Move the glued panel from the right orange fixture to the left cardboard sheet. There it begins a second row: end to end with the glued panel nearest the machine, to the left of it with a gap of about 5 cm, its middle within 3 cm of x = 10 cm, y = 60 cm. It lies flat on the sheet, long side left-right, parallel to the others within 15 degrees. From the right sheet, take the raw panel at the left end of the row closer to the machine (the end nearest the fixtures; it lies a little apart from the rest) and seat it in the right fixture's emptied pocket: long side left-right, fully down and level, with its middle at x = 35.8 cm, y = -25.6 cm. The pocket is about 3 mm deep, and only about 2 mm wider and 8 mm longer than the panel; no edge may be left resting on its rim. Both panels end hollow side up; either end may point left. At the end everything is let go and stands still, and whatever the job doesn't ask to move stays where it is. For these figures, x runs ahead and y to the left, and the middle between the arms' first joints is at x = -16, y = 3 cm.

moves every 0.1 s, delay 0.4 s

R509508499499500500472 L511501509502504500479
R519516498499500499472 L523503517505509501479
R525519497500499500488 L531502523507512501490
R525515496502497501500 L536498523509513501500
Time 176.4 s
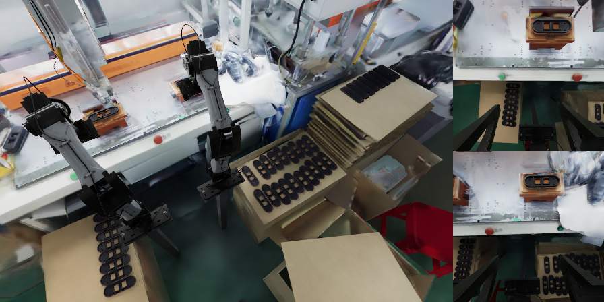C556 R471659425476586545587499549092 L372663369476588540585499552093

R523513495503496501500 L537496524510513501500
R521514496502495501500 L538498525510513500500
R521516496502495501500 L538498525510513499500
R521516497502494501500 L538499525510513499500
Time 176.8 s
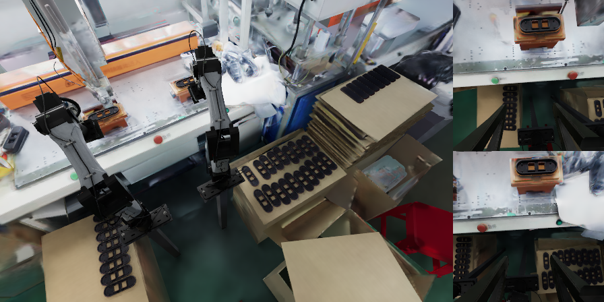C556 R478667425479589541589500546065 L378666374479587544590499544072

R521516496503494501500 L538498524510513499500
R521515497503494501500 L539499523510513498500
R520516496503494500500 L538498523509513498500
R520516497503494500500 L538499523509514498500
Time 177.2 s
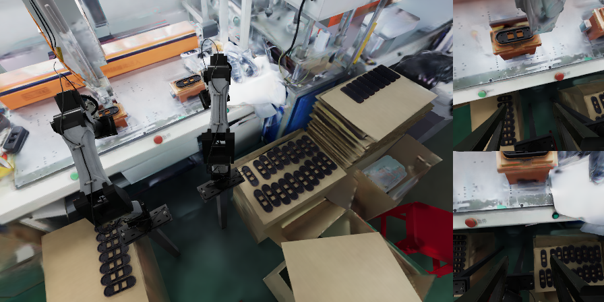C556 R487674423480590539589501545065 L389667383485583554595498530072

R520517497503494500500 L538499525509514498500
R521517497504495500500 L538500524509514498500
R520518498504495500500 L537500525508514498500
R520518497503495500500 L536502526507514498500
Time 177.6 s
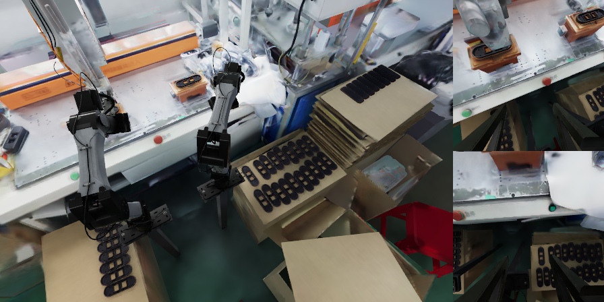C556 R496682422479591537589502546065 L400668392493577563599497515072

R520518497503495500500 L535504528506515498500
R521520498502495500500 L535506529506515498500
R521523498501495501500 L534506529506516498500
R520524498501495501500 L534506529506517499500
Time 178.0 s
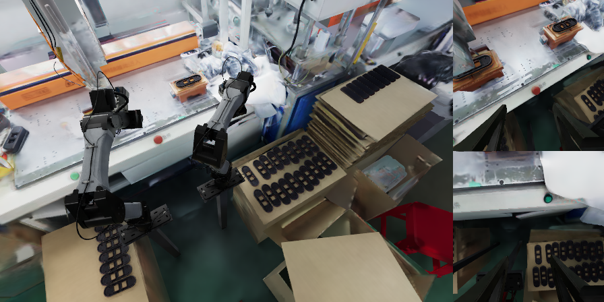C556 R504690420480591536589502546065 L411668401502570571600497500072

R520524497502495500500 L533506530506517499500
R519523497502495500500 L533506530506517499500
R519524496502496500500 L532506531506517499500
R519525496501496501500 L531505532506517499500
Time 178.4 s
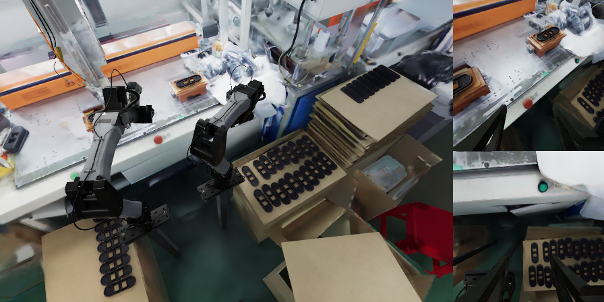C556 R513697418480591535589502546065 L420670412513565575599496487072

R518526495501496501500 L530502534507517498500
R518526495501496501500 L529496536508517498500
R516527493502497500500 L527489538510517498500
R515527492502497500500 L526486539511517498500
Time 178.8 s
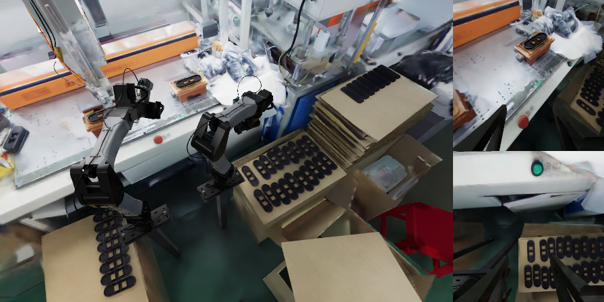C556 R520706416480592534588501547065 L428674423523561576596497473072

R513528490501497501500 L524487540510517497500
R512528490501497501500 L522489540509516497500
R509529489501497500500 L519490540509516497500
R506529487502497500500 L516489541510515497500
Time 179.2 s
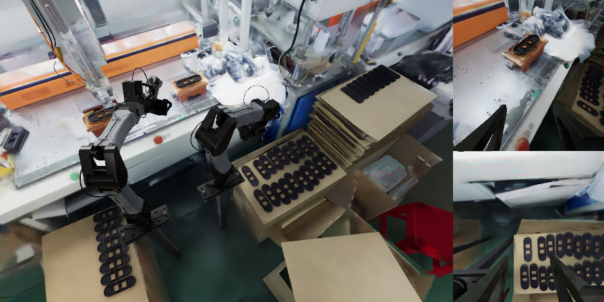C556 R527716413480593533588502548065 L433679434534558574592496461072

R504530485 L514489541510515497500
R503530484 L512489541509514496500
R502530485501498501500 L509490541509514496500
R502530486 L507491541509513496500
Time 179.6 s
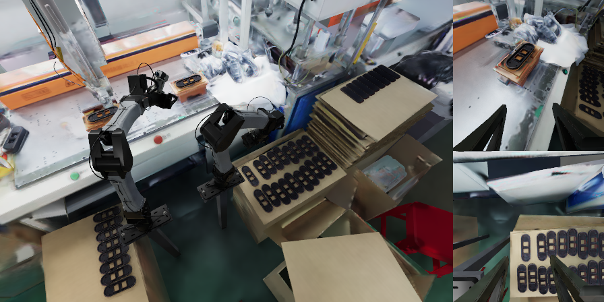C556 R531726409480593532587502549065 L438682448544554572586496450072

R502530486 L507493537508513497500
R501531486 L508494534507513497500
R500531487501498500500 L508493530507512497500
R499532488 L507493528507511497500
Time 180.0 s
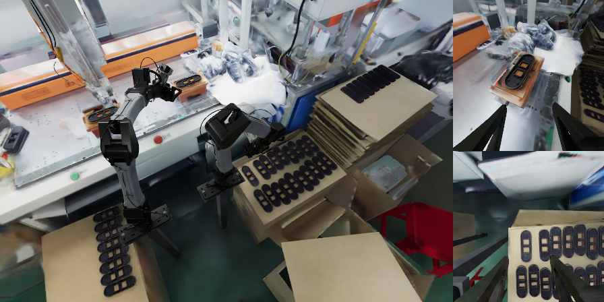C556 R533736403481593532587502549065 L442683462554548569580496440072

R498532488 L506498523507510497500
R498533489 L506504520507508498500
R497531490 L506508513505506498500
R496527492 L505507508504505499500
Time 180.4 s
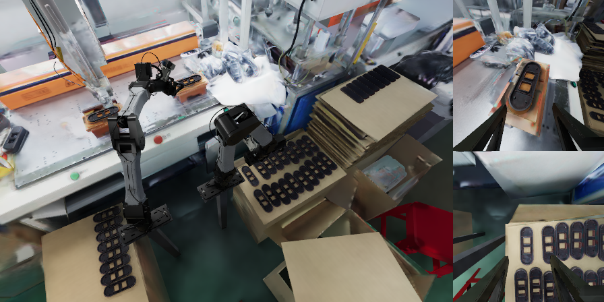C556 R534747399481593532587501549065 L444685474562545565574496433072

R496522494 L505502505504504499500
R497513496 L505497504505504499500
R498511497 L505499504504504499500
R500511498 L506501503503504499500
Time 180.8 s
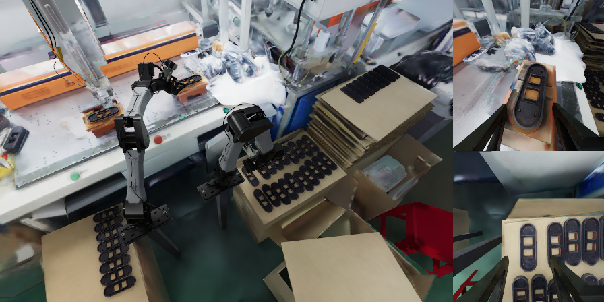C556 R533758395481593532587501549065 L445690480565542563571496429072

R499512497 L506503503503503499500
R498510497 L506504503503503499500
R499509497 L505507502502503499500
R500509498 L504510501
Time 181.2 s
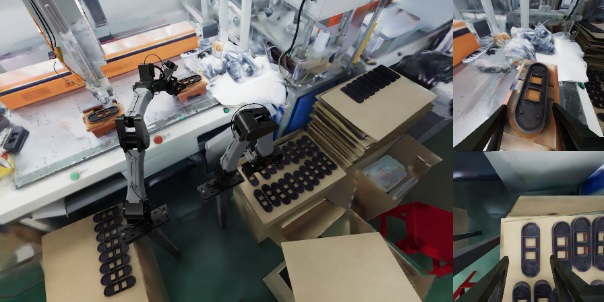C556 R533763394480593532587501550065 L445691480566541563570497429072

R499510498 L504513501
R499507498 L505512500
R499504498 L504511500
R500502499 L504509499
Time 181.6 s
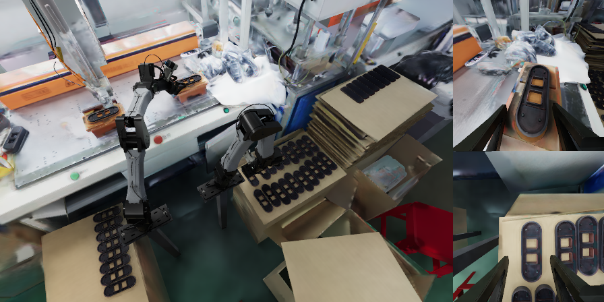C556 R532766394480593532587501550065 L445691482566539564570499429072

L504509499
L504509499
L504509499
L504509499
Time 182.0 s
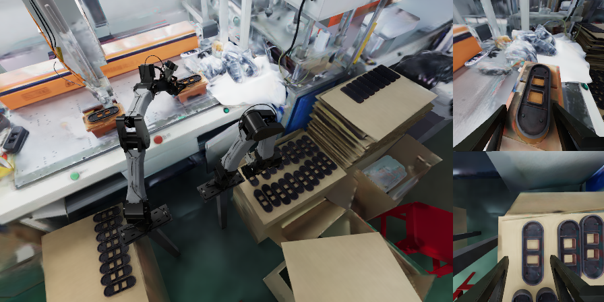C556 R532768393480593532586502550065 L445691482566539564570500429072

L503508499
L502508499
L501508500
L501508500
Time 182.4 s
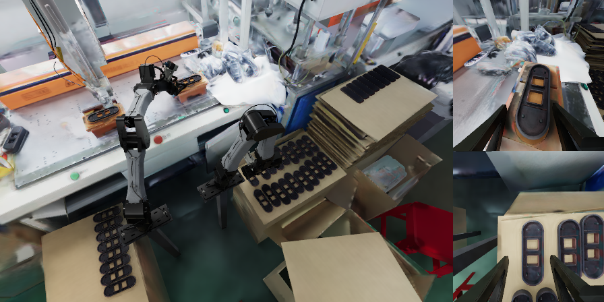C556 R532768393480593532587502550065 L445691482567538564569500428072

L501507500
L500507500
L500507500
L500507500
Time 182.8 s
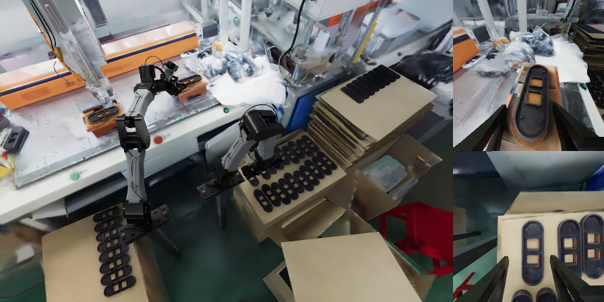C556 R532769393480593532586501550065 L446691482568538563568500427072

L500507500
L500507500
L500507500
L500507500
L500506500
L500506500
L500506500
L500506500
L500506500
R504509499 L500507500498499500495
R507518498499501500500 L500507501498499500495
R508521497 L500508500498499500491
R512520499 L500507501498499500491
R512516501 L499508500497499500491
R509514501 L499507501497499501491
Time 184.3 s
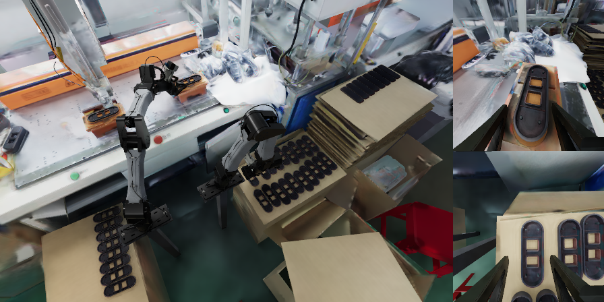C556 R532770393480592532587502550065 L446691482568537563568500426069

R507508501 L499501501498499500491
R507504501 L499494501499499500491
R508501501500500498495 L498492501499499500491
R509501501500500498495 L498488501500500500491
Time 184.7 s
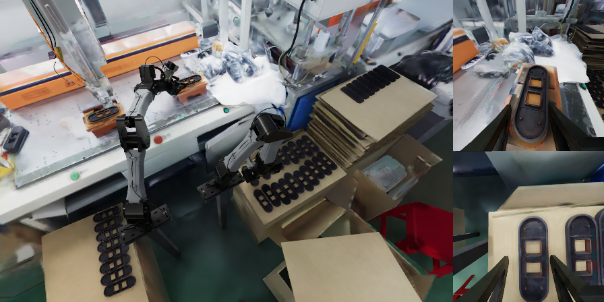C556 R533777392479592532587503549065 L446691482569537563567500426057

R508501501500500498491 L498486501502500499495
R508501502500500498491 L498484501503499499495
R506501501500500498491 L498483500502499499495
R503501500500500499491 L498481500502499499506
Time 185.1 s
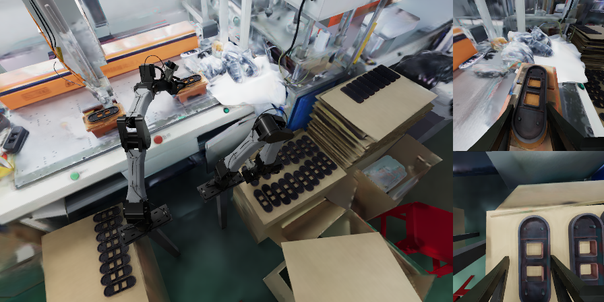C556 R533778392478592532587503549062 L447691482569538561567499426050

R501496500499500500491 L498478500503499498500
R501492500499500500491 L498474501504499498500
R503482502500500499495 L498471500504499498500
R505474504500500498495 L498467500505499498500
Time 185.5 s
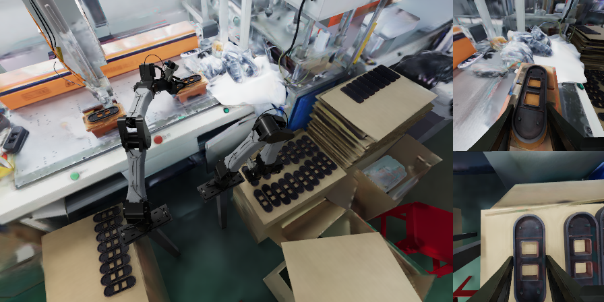C556 R534779392480592533587502549049 L447691482570538561566498425050

R508477505501500496495 L498467500506499498500
R505479505500500497506 L498466500506500498500
R500481504 L498465500506500498500
R501480505 L497463500507500498500
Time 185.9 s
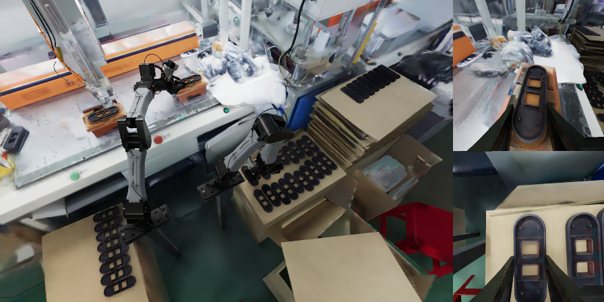C556 R534776392478592532587504549047 L447691482570538561567496426050

R502482506 L497462500508499499500
R502485506 L497462500508499499500
R502486506 L497461500508499499500
R502488505 L497461500508499499500
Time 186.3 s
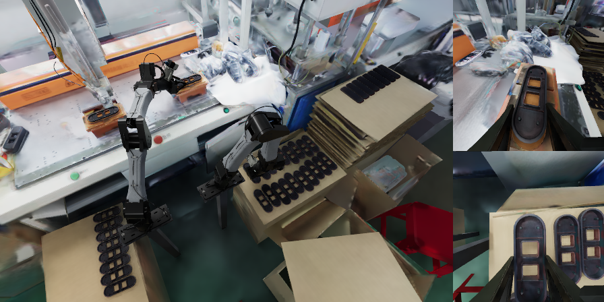C556 R536771393480592533587502549047 L447691482570538560567494426050

R503491505 L497458500509499498500
R503493504 L497455500510499498500
R502494504 L497454500510500498500
R502494504 L497455499510500499500
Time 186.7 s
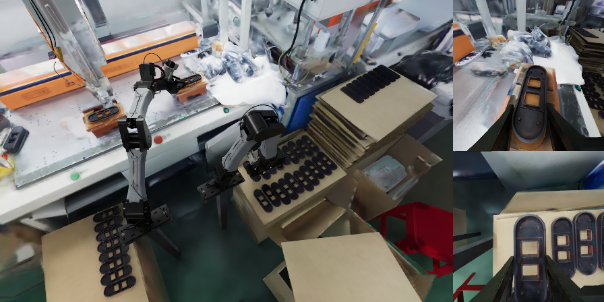C556 R535767394480592532587502549047 L447691482570538560567494426050

R502494504 L497454499511500499500
R502495502 L498454499511500499500
R501497501 L498455498510500499500
L498455498510500500500
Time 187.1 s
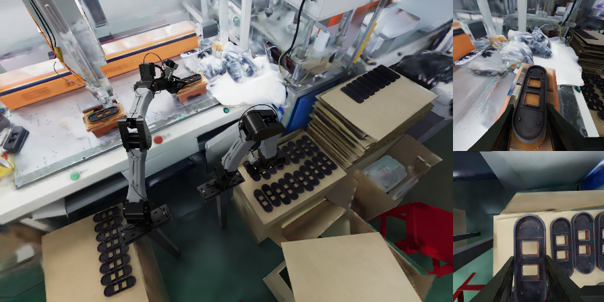C556 R535766394480592532587502549047 L447691482570538560567492426050

L497455499511500500500
L498455498511500500500
L499459498510500500500
L500462496508500500500
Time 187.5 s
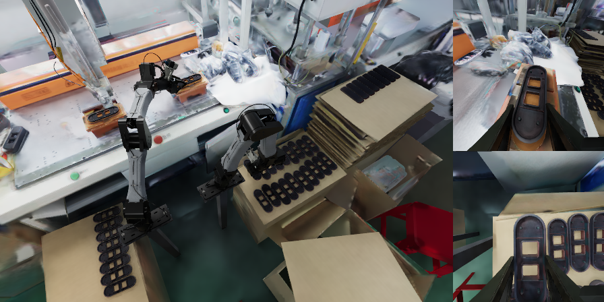C556 R536765395481593532587501549047 L447691482570538560567492426050

L500467496506500500500
L500477498505500500500
L500491499
L500503500
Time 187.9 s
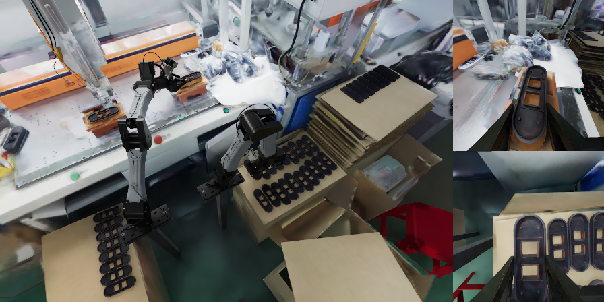C556 R536765395481593532587501548047 L447687483571535562567495426050

L499510501
L499510501
L499510501
L499510501
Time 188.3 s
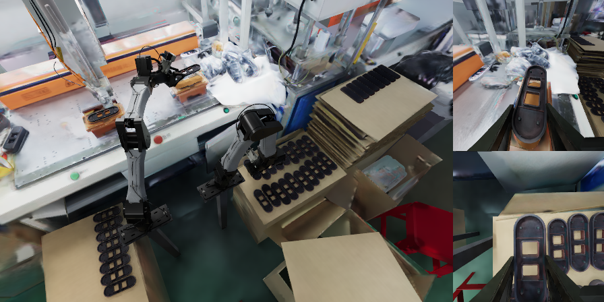C556 R536765395481593532587501548047 L447677482571531564567500426050

L499510501
L499509501
L499507501
L499506501
L499506501
R499490503501502500500 L498499491497498501500
R499480507501505500500 L498492481496496502500
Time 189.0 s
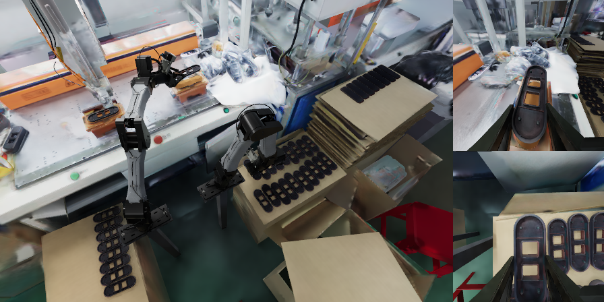C556 R536765395481593532587501548047 L447678482571531563567499426050

R499472511501507500500 L496478472497494504500
R497471512501509501500 L496457467502492505500
R497472512501510501500 L495451463504490505500
R498472513501511501500 L494459462503489505500
R498472513501511502500 L494475462501488505500
R499471514501512502500 L496488463499488504500
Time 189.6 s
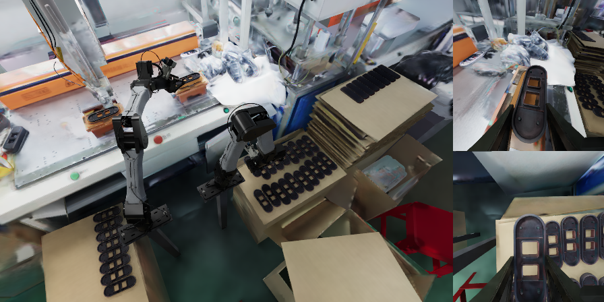C556 R536758397483593533589500546047 L446683475568539562569492428050

R501470515502512501500 L496495462499487504500
R501470516502512501500 L496495462499486504500
R501470515502512501500 L494494461500485503500
R500470515502512501500 L492492461500485503500
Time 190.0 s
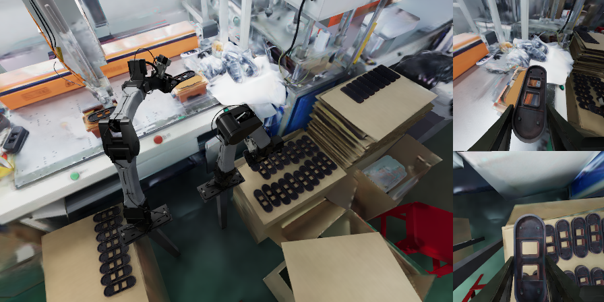C556 R534748400485593534592501539047 L443672462560541569576496435050

R500470516502513501500 L489495462500484503500
R500470516502513501500 L486496464500483503500
R500470516501513501500 L483499465500482502500
R499470515501513501500 L480500466500481502500
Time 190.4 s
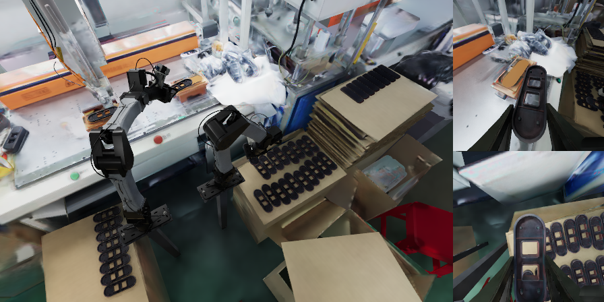C556 R532738404487592536595501531047 L442673447550545574584497445050

R499470516501514501500 L477500467500480502500
R499471515502514501500 L475500468500480502500
R498471516502514502500 L473501469500479501500
R497471515501514502500 L471503469499479501500
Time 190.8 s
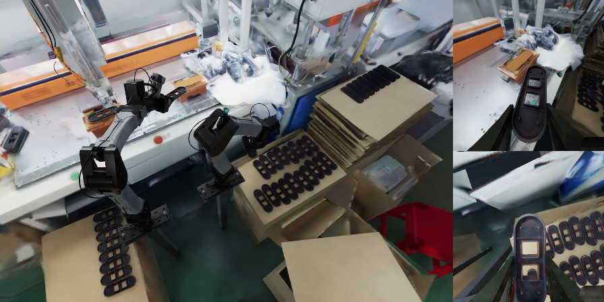C556 R530728409490592538598502522047 L438674433537548580591498459050

R497470516502514502500 L469506469499478501500
R497470517502515501500 L468506470499478501500
R496471517502515502500 L465507470499478501500
R495472517502516502500 L463507471498477502500
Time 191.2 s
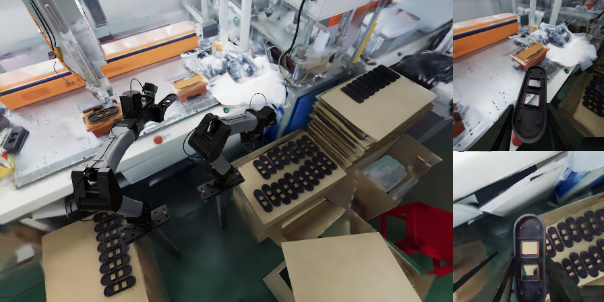C556 R527719413492591540599503512047 L431675421522548585597498476050

R494472517502516502500 L462507471498477502500
R493472517503517502500 L460507472499476502500
R493472517503517502500 L459507471499476501500
R492473517503518503500 L459508470499476501500
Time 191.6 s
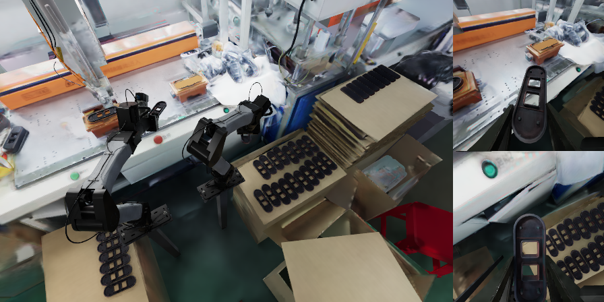C556 R524710418495591542600505501047 L423677410506550586600498494050

R491474518503518503500 L459508470499477501500
R490475518503518503500 L460509470499477501500
R489477518503518503500 L461510469499477502500
R489478519502519503500 L461510469499477502500
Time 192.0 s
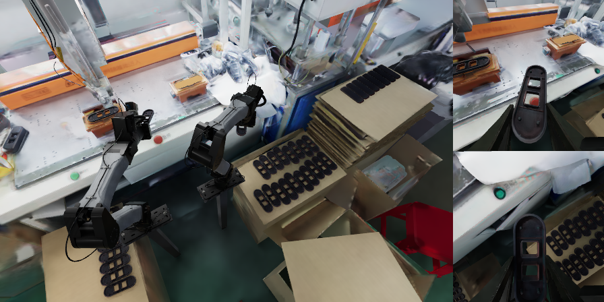C556 R519702423498590544599507490047 L413680401488552585599498515050

R489481520502519503500 L461510469499478502500
R489483521502520503500 L461511469499478501500
R488487521501520503500 L463512468498478501500
R487488522501520503500 L464513468498479501500
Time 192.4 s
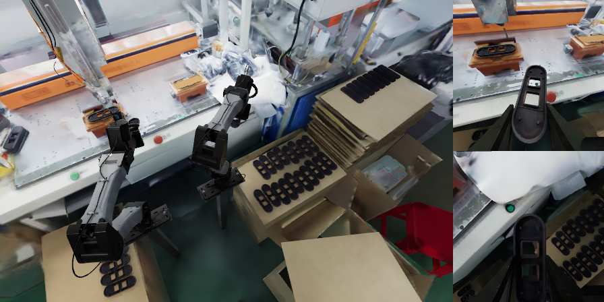C556 R513694428501588547597510478047 L402683391471552580594498535050

R487490522501520503500 L464513468498479501500
R486491522501520502500 L465513468498479501500
R486492523501520502500 L466514468498480501500
R485493524501520502500 L466515468498480501500
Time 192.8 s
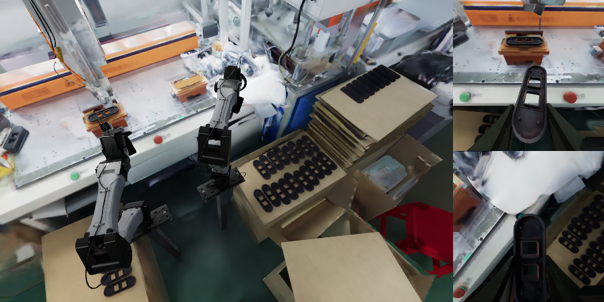C556 R505687434504587549593514466047 L391687381455553572584498554050

R485495524502520502500 L466516468497481501500
R484496524502519502500 L467515469498481501500
R484497524502519502500 L468515471498482501500
R483499524502519502500 L470515472498483501500
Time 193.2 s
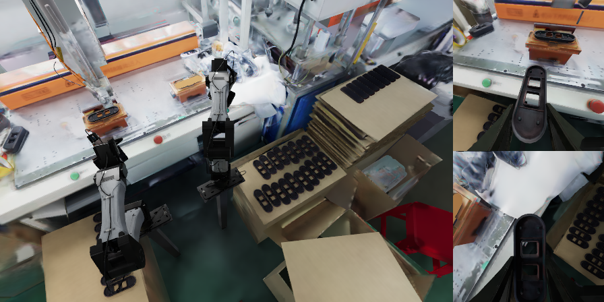C556 R497684440508587548587518454047 L380691371442554561571498570050

R482500524502518501500 L471516472498484501500
R482501524502518501500 L471518472498485500500
R481501525502518501500 L471520472497485500500
R481501525502518501500 L472521474496486499500
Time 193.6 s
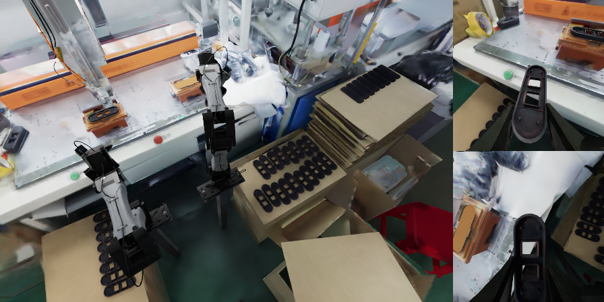C556 R489682446511587548579521443047 L369696360430554546554498584050

R481502525503518501500 L473521474496486498500
R481502526503517501500 L473521473496486498500
R482502524503516501500 L475520474497487499500
R485503523503515501500 L479518477497489499500
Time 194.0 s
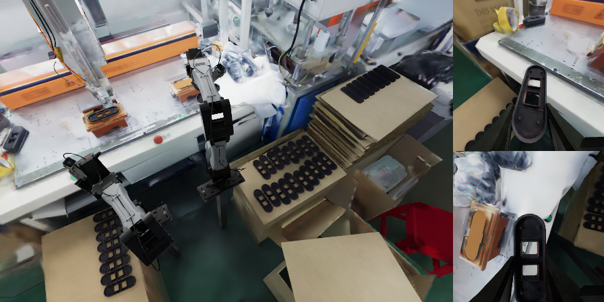C556 R480682452515588546571523433047 L359701350421553531535498593050

R488503519503513500500 L483516481497491498500
R495504515502510499500 L490510488497495498500
R497504514502509498500 L491508490497495499500
R497504513501508498500 L491506491498496500500
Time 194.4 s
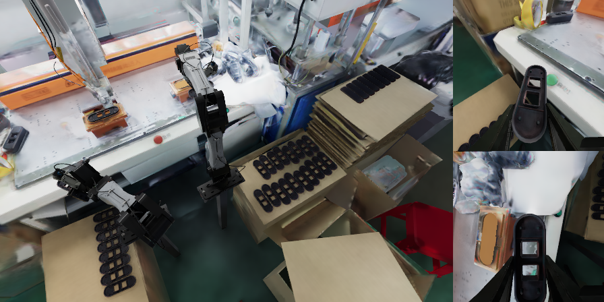C556 R471682458517588545561526425047 L350707342418554517519498598050

R496505514501507498500 L491508490497495499500
R496506513501506498500 L492508490497495499500
R498506512501506497500 L493506492498496499500
R498506511501505497500 L493505491498496500500
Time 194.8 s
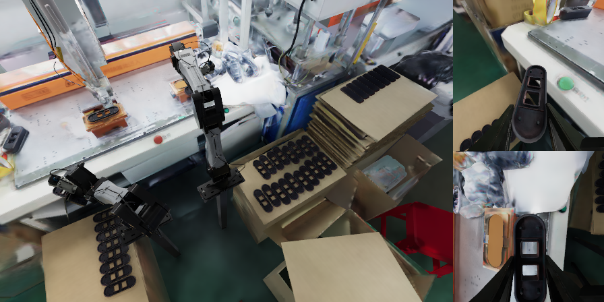C556 R468681460519588544554528421047 L346711338418556511512498599050

R498506511501505497500 L493505491498496500500
R498506511501505497500 L493506491498496499500
R500506511501504497500 L496505493498496499500
R501506509501503497500 L497503495498498500500
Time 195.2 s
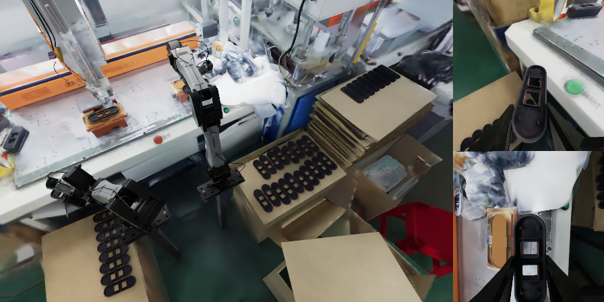C556 R466681462520588544551529419047 L343713336418556507508499600050

R503507508500503496500 L497501497
R503506508500503496500 L498502496
R503507508500502496500 L499503496
R503507509501502496500 L499502496
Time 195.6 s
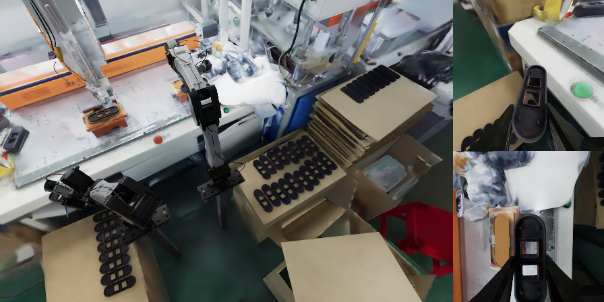C556 R464681463520588544549530418047 L342714334418557505505499600050

R502506507500502497500 L499501497
R502503505 L499500497
R501500503 L499500498
R501499501 L499500498
